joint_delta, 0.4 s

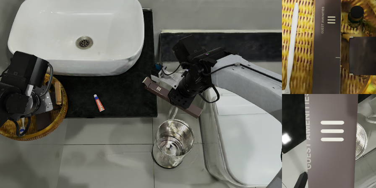R joints 26 105 75 -47 -7 -30, 335 -119 68, 14 22 -97, 84 -55 -1, 28. L joints -17 74 54 -49 -22 -31, 287 291 134, 43 26 -86, 34 -93 -11, 31. Camera 0 -2 701, 49 -1 -87, 0 -100 1

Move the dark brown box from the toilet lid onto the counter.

R581572604460520564498 L603494497526573612501
